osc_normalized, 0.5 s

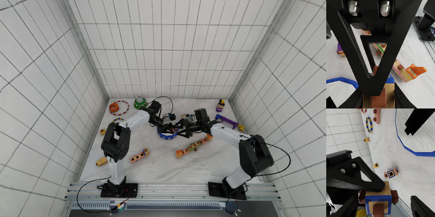R 312 -27 163, 8 88 -47, -19 -45 -87, 69. L 310 -1 164, -19 -81 -55, -98 15 11, 31. Camera -129 61 893, 65 0 -76, 0 -100 0

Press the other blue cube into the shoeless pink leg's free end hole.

[-0.005, -0.062, 0.033, 0.006, -0.012, -0.002, -0.51, -0.100, 0.244, -0.048, 0.093, -0.035, 0.155, 1.00]
